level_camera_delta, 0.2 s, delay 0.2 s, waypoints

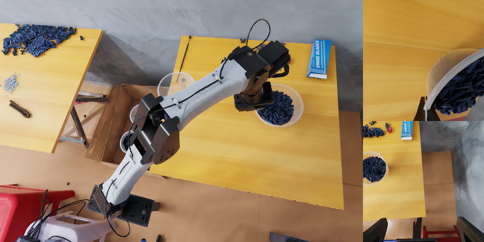R 406 410 111, 11 88 45, 97 1 -26, 92. L 153 639 288, 26 97 0, 97 -26 1, 3. Camera 1221, -11 92 37, 99 12 0

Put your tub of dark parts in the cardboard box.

R500500500 L500502500500500500497
